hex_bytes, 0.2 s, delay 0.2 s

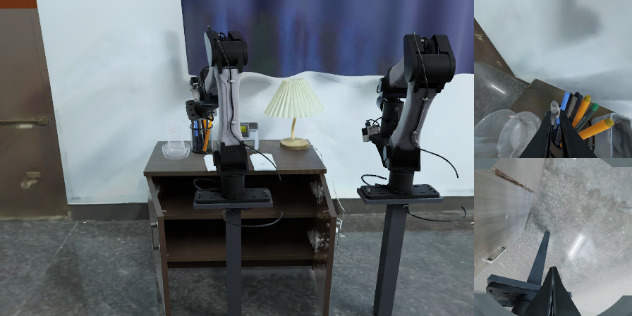R 454 467 1193, -1 100 -1, 93 1 37, 0. L -157 380 1464, -41 45 79, 89 0 46, 13. Camera 691, 0 35 94, 100 1 0

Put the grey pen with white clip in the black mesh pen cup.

800800800800800800FFF7F97F6807800800800E1D
